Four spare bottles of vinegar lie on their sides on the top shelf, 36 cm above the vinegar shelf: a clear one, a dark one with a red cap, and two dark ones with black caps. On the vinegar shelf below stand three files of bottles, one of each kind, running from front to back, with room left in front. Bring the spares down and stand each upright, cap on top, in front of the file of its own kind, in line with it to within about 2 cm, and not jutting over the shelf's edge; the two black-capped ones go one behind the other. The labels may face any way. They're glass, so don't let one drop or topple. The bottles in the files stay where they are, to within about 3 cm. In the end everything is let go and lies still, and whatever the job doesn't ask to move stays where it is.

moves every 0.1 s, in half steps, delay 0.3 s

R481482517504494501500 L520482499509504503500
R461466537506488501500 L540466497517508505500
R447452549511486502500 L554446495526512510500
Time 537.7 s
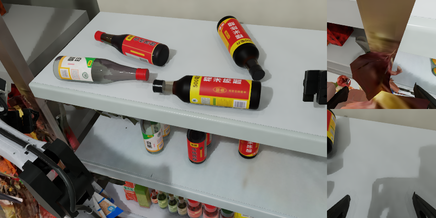C545 R583613372511554583599501486092 L387643393508553584600500490092

R445446550512488502500 L562430494530516511500
R458450539513494504500 L558436496528516508500
R456452540513494504500 L557444499527516506500
R450456543513494504500 L555448501527518506500
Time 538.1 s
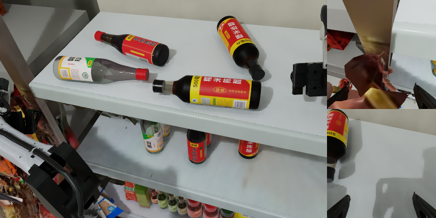C545 R573609380500553585600502498092 L392637392508545589599508487092

R447458545512492502500 L557448499525518506500
R447464545512494502500 L558446496525518506500
R448468543511496502500 L556448497525518506500
R453472536511496502500 L550456498521518505500
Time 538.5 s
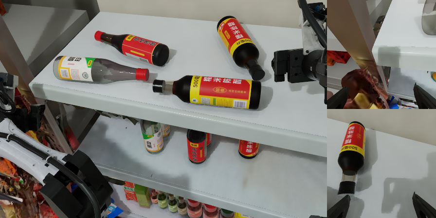C545 R565606387494551586600503506092 L397630392511536593597516483092

R468474528509500503500 L542466497516516501500
R475476520509500503500 L536474498514514500500
R477476518509500503500 L532478499512512500500
R478476516511500502500 L532478499510512500500
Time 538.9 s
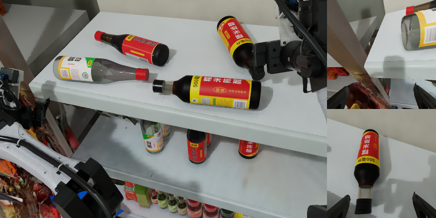C545 R555605394488549586599503512092 L403624392515526595595524479092

R482478515509502503500 L530480499508510501500
R486480512509502503500 L526482500508510501500
R486482512507502503500 L524484500508508499500
R486482512507502503500 L524484498506508499500
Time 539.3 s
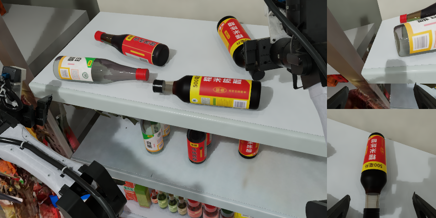C545 R551604396486548587599502514092 L405621392518521596593527476092

R486482512506502501500 L524486498506508499500
R490480512507502503500 L522486498506508499500
R495476507509502503500 L520488499506506499500
R498474502509502503500 L518492499504506497500
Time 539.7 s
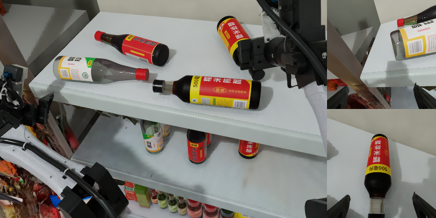C545 R548605398486548586599502515092 L407620392519519596592529475092

R498476500509502503500 L516494499502506498500
R498476500507502503500 L514494500
R498476500507502503500 L514494500
R500476500507502503500 L512492500
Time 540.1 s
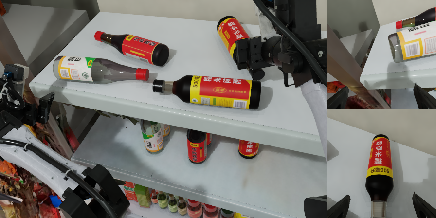C545 R548605399485548587599502516092 L407619392520518596592530475092

R500480500507502503500 L512492500
R498482500507502503500 L512492500
R500482500505502503500 L512492500
R500484500505502503500 L512492500
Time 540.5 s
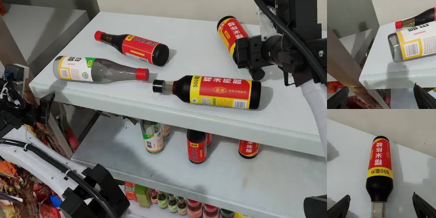C545 R548604399485547587599502516092 L408619392521518596592529475092

R498482500505502503500 L510492498
R498484500505502503500 L508494499
R498482500505502503500 L506494499
R500482500505502503500 L504494499
R500482500505502503500 L504494499
R498482500505502503500 L502494498
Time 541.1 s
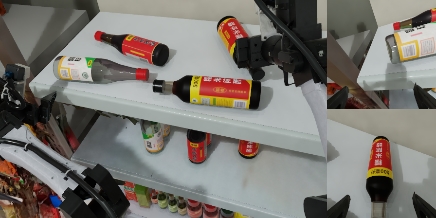C545 R548604399485547587599502516092 L409619392522518596592529473092

R500482500505502503500 L502494498
R500482498505502503500 L502494498
R500484498505502503500 L502494498
R498484498505502503500 L502494498
R500484498505502503500 L502494498
R500484498505502503500 L502494498
R500484498505502503500 L502494500
R500484498505502503500 L500496500
R500484498505502503500
R500484498
R500486498
R500490500
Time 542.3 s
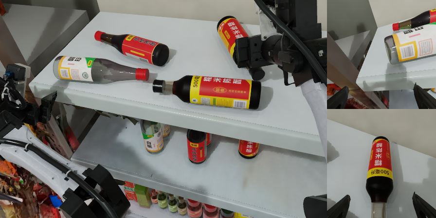C545 R548604399485547587599502515092 L409619392523518596592529473092

R500494500
R500494500
hold
R500496500
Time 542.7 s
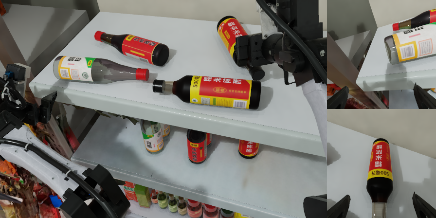C545 R548602399485545588599503515092 L409619392523518596592529473092

R494512515493502497500 L516486497505504503500
R489528530485502496500 L534476496509508505500
R486548549477502496500 L548468496513512508500
R488564561473504494500 L554470497513516506500
R491546546481504495500 L538492500506512497500
R494538539487502496500 L535504504503512495500
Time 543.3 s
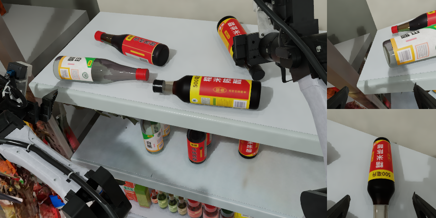C545 R546607403486554583599503515092 L414612392525512596588538472092

R496532537489502498500 L537504506504514497500
R495528533491502497500 L550498506506516499500
R497532531491502497500 L554494505509516503500
R499524518494502499460 L554496505508516501500
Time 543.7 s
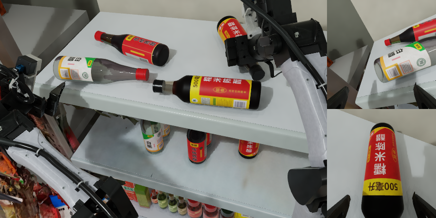C545 R545614410488560579599502514092 L420608392531508595584544469092

R499510508498500498460 L552498506508516501500
R501506504500500500460 L548502508508514499500
R498506502500500500460 L548502508508514499500
R498508500500500500460 L544504509508512499500
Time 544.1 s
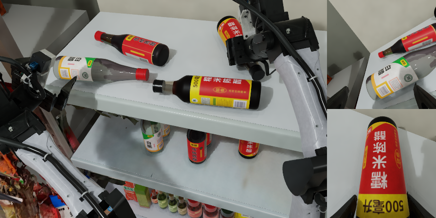C545 R545618413489563576599502513065 L432602392542500591575556465092

R500508500500500500460 L540506512508510499500
R501484494506500501490 L540508510508508497500
R500458490512500502490 L538508510508506497500
R503430483523500504490 L536510506510504496500
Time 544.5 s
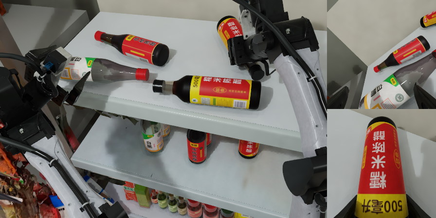C545 R545618414489563577599502513065 L441598391551494586568564464092

R504400477533500505490 L533510505510504496500
R504396475534500507490 L518516509503500493500
R506378463542500507490 L517518507505500493500
R508358452550500508490 L523516502509502494500
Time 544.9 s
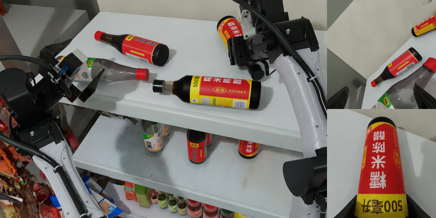C545 R545618414489563577599502513065 L451595390559488580561571466092

R508362452548500508490 L513520506503500493500
R500346439546496523490 L514518502505500493500
R499362443540496522490 L503518508501496492500
R489346445544494533490 L513518504503500491500
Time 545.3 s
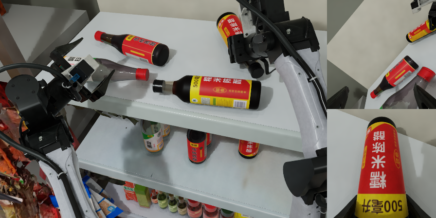C545 R545613413488558581599502513065 L458594386564482575557576470092

R490356451541494530490 L502520512501498492500
R481356444537492539490 L511520502505500493500
R472362440532490545490 L519518495509502492500
R458368430525490555490 L526518488513504492500
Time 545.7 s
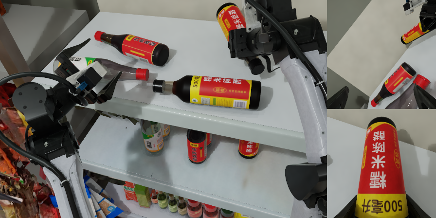C545 R543607411483553583599510514065 L462593384567478571555579473092

R445376424522488559490 L526516486513504492500
R457396436520490545490 L510518500504500489500
R453404425517488544490 L507518503502498489500
R455400410517488544490 L507518503505500491500
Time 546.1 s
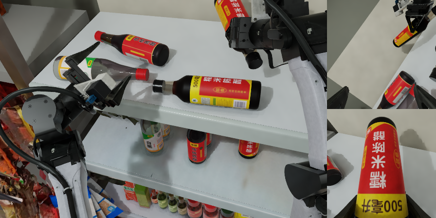C545 R538598404472547584594532514065 L469593378572470563551584481092

R456398404519490543490 L510518498507500491500
R451402390514488546490 L512518496509502490500
R471400399520492537490 L503518506503498491500
R471412395514492538490 L505518503503500491500
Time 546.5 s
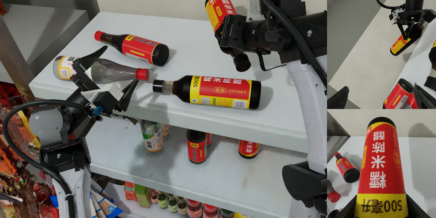C545 R531598400464548580588546512065 L472593375574466558550585485092

R480424414513494532490 L503516506503498491500
R469432412506494536490 L508518499507500493500
R464438407503494540490 L510516496511500492500
R469436410504494538490 L506518501507500493500
